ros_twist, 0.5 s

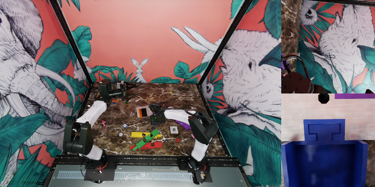R 294 -79 24, 26 3 -97, 15 -99 1, 64. L 378 98 300, 34 -93 -11, 13 -7 99, 78. Camera -129 56 874, 64 -1 -77, 1 -100 1

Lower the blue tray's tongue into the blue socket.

right_twist: {linear: {x: 0.002, y: 0.000, z: 0.003}, angular: {x: -0.01, y: 0.00, z: 0.00}}
right_gripper: {position: 0.075}
left_twist: {linear: {x: 0.000, y: 0.000, z: 0.000}, angular: {x: 0.00, y: 0.00, z: 0.00}}
left_gripper: {position: 0.079}
